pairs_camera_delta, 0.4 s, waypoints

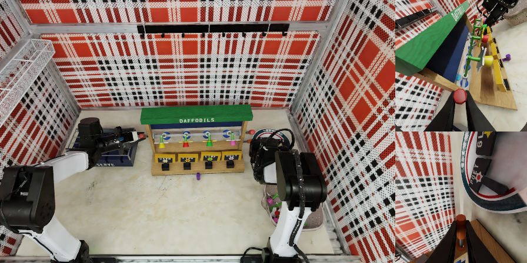R 246 48 1002, -3 -43 90, 1 90 43, 16. L -215 19 878, 85 -20 49, 24 97 -3, 19. Camera 877, -1 -64 -77

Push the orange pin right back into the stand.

R: position x=+3 y=+1 z=+0 rotation rx=-0.6 ry=-0.2 rz=+0.3 grip=-3 | L: position x=+0 y=+0 z=+0 rotation rx=+0.0 ry=-0.1 rz=+0.0 grip=-19
